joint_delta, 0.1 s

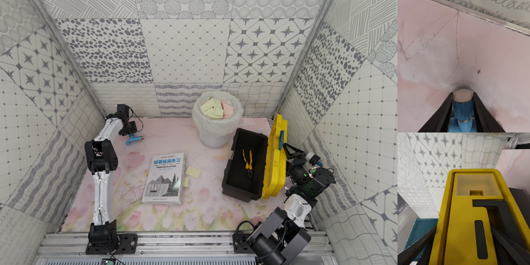R joints -49 64 28 32 -66 82, 299 -420 251, 96 27 -4, -2 -7 -100, 86. L joints 7 149 135 -50 -8 -13, 599 368 31, 41 14 -90, 34 -94 0, 35. Camera -113 -58 887, 63 0 -77, -1 -100 0

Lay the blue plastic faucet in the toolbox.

R500500500500500500459 L494527546466495490465
